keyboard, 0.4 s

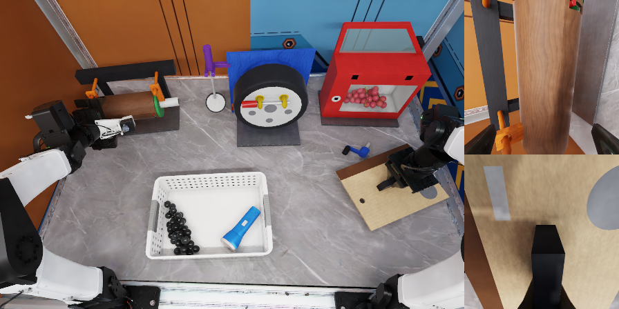R 390 667 291, -2 100 7, 35 7 -93, 16. L -389 577 477, 9 48 87, 5 87 -49, 98. Camera 720, -5 86 50, 100 6 0

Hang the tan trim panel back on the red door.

R> d6 r32 w73 i22 e8 l2 x16
